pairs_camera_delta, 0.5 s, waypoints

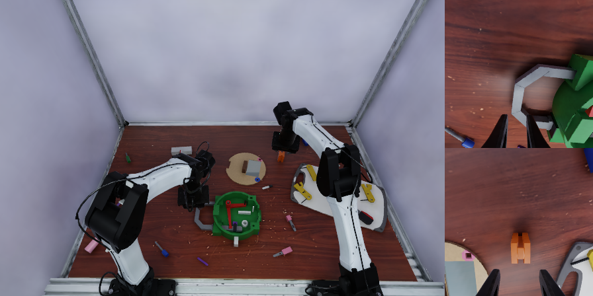R 251 10 1029, 7 45 89, 97 18 -17, 39. L -94 210 879, 2 65 76, 100 -7 4, 22. Camera 862, -2 -66 -75

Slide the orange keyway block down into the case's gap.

R: position x=+3 y=+12 z=+24 rotation rx=-0.4 ry=+0.1 rz=-0.6 grip=+1 | L: position x=+0 y=+0 z=+0 rotation rx=-0.1 ry=+0.1 rz=-0.1 grip=-1
